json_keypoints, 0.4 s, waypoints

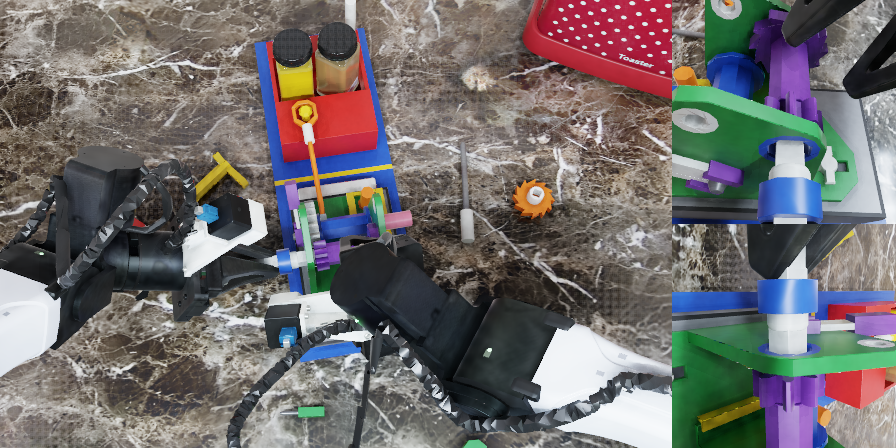R 233 -17 127, 61 37 -71, 73 11 68, 48. L 243 76 106, 11 -87 -48, -98 -16 7, 12. Camera 1 -2 853, 36 1 -93, 0 -100 -1
{"right": {"points": [160.9, -61.1, 211.6, 208.7, -20.7, 103.7, 258.2, -13.1, 150.1]}, "left": {"points": [229.8, 180.9, 163.0, 227.4, 73.8, 106.6, 258.7, 79.0, 104.5]}}

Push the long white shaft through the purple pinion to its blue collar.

{"right": {"points": [159.3, -63.5, 215.5, 208.2, -24.1, 107.6, 257.7, -16.4, 154.9]}, "left": {"points": [229.8, 175.6, 161.7, 234.9, 69.5, 104.9, 254.6, 72.8, 104.1]}}
